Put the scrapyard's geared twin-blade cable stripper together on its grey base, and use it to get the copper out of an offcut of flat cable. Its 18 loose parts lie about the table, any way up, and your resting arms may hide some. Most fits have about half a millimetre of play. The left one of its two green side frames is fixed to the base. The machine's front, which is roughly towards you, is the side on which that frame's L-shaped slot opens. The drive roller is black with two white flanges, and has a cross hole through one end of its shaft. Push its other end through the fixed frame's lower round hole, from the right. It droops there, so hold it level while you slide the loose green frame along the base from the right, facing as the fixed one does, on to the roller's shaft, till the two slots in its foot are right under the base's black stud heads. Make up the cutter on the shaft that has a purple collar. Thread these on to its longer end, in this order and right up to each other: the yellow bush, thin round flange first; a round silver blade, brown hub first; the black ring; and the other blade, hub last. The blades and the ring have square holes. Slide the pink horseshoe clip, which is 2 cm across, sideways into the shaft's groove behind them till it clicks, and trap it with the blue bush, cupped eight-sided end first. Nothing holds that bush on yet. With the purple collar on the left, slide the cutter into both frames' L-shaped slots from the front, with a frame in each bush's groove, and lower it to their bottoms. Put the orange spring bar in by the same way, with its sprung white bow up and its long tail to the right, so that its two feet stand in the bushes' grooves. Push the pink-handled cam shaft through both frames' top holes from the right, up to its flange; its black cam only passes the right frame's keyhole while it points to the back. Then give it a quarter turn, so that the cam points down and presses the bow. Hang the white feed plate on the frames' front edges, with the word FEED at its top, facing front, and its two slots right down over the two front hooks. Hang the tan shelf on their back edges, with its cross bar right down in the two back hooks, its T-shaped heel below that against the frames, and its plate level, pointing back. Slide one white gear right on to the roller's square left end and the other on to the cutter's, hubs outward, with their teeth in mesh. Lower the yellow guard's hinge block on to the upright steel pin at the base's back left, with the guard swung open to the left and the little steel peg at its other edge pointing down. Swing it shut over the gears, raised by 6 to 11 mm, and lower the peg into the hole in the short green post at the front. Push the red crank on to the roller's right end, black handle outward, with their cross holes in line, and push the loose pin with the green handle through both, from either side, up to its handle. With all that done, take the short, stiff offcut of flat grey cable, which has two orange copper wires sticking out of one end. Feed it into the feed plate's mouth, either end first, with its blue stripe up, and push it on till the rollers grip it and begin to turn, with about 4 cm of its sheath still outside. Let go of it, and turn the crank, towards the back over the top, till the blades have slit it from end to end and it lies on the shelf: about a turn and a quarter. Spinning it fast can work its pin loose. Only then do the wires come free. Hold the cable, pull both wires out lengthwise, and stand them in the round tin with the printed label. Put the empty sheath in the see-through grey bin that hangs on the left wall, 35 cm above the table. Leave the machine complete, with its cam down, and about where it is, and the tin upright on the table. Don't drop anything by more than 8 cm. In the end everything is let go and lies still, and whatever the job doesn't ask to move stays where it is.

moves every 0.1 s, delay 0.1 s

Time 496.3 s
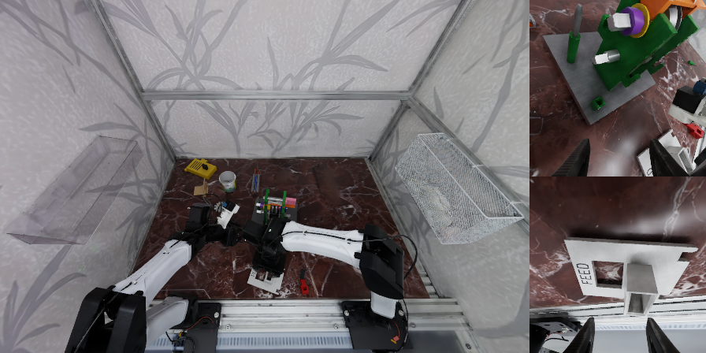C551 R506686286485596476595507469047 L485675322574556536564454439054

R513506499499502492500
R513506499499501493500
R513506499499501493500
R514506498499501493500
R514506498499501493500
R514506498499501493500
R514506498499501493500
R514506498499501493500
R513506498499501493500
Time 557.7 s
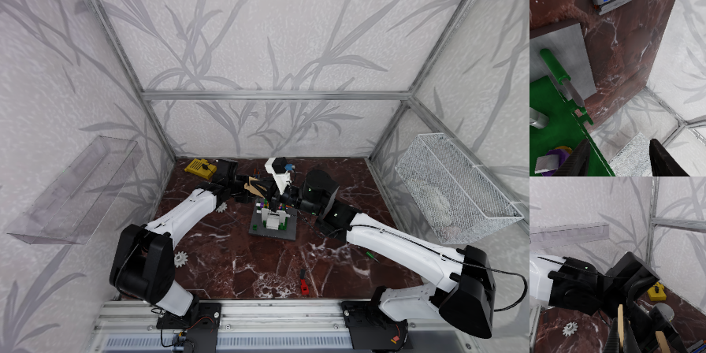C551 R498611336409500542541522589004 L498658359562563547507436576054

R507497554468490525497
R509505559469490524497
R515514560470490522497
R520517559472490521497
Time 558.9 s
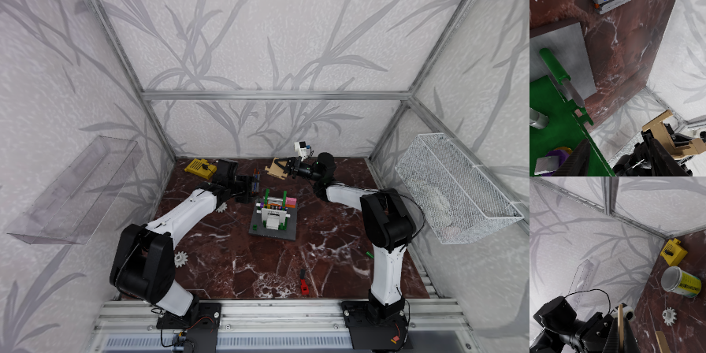C551 R515651378404495529503596526004 L498659359562563547506436577054

R501566487478482503497
R504561486480484503497
R504547482485487502497
R502535479490490501497
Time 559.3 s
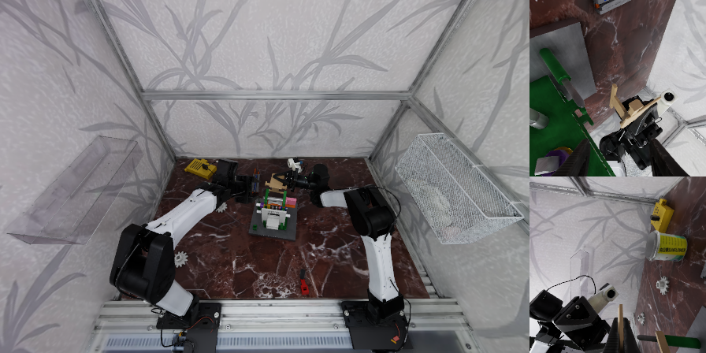C551 R515666376402497518498600506004 L498659359562563547506436577054

R500522475495492501497
R498515474499494501497
R498511480500496500497
R498506487502496500497
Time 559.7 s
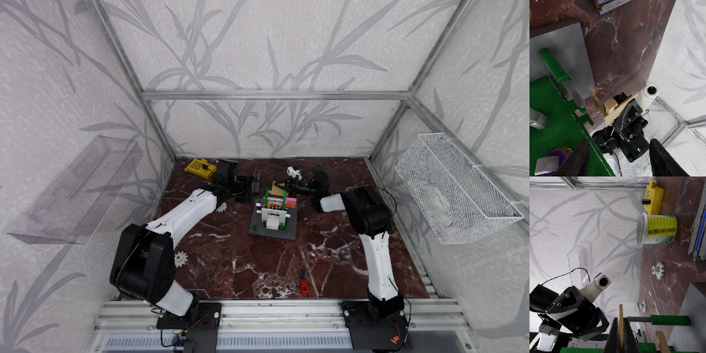C551 R516672370401498516498600499004 L498659359562563547506436577054

R497500492503497500497
R496498493504497501497
R496498493504497501497
R496499493504497501497
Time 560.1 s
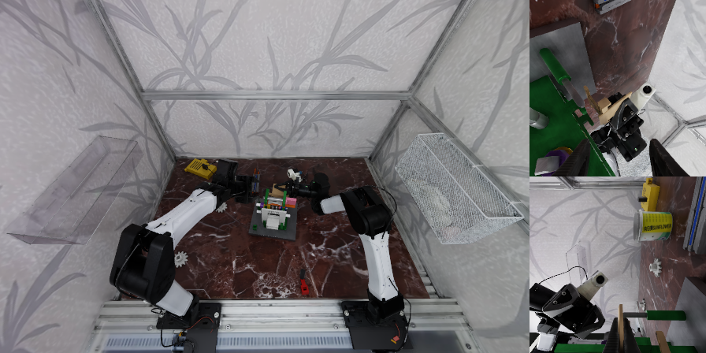C551 R516672370401498515498600499004 L498659359562563547506436577054

R497500493503497500497
R497501494503497500497
R497501494503496500497
R497501494503497500497
R497501494503497500497
R497501494503497500497
R497501494503497500497
R497501494503497500497
R497501494503497500497
R497501494502497500497
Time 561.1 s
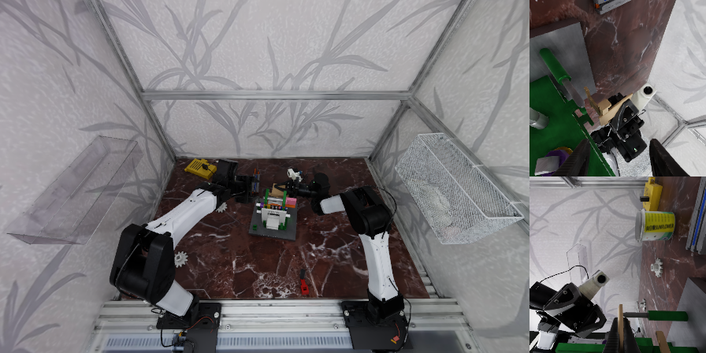C551 R516671369401497515497600500004 L498659359562563547506436577054

R498502495502497500497
R499502497
R500502499
R500503500
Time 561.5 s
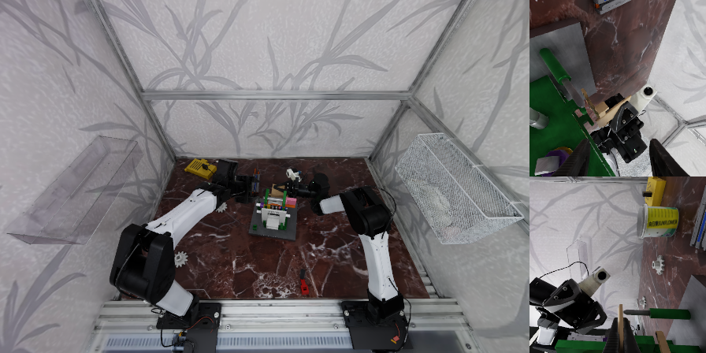C551 R515671368401497513497600501004 L498659359562563547506436577054

R500503500
R500503500
R500503500
R500503500
R500503500
R500503500
R500503501
R500503501
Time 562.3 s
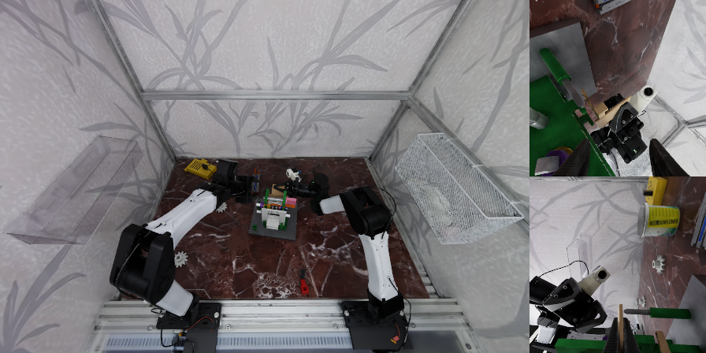C551 R515671368401497512497600502004 L498659359562563547506436577054

R500503501
R500503501
R500503501
R500503501
R500503501
R500503501
R500503501
R500502501
hold
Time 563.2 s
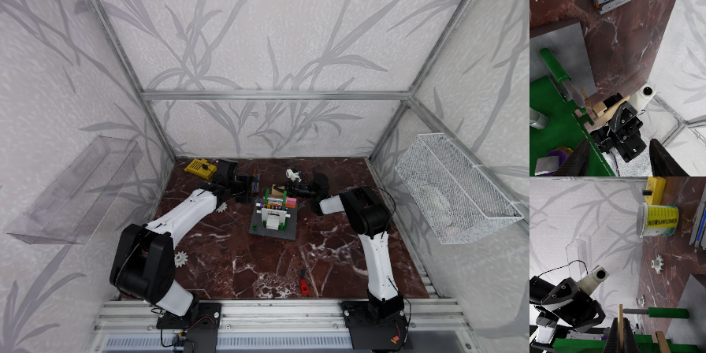C551 R515672368401497512497600501004 L498659359562563547506436577054

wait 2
R500499499
R499499497
R499499495
R498499493
R498499491499501499497
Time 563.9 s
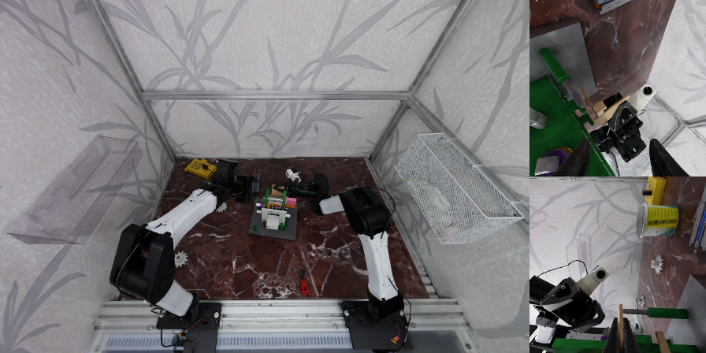C551 R515672368401497512497600502004 L498659359562563547506436577054

R498499490
R498497490
R498492492
R498490493
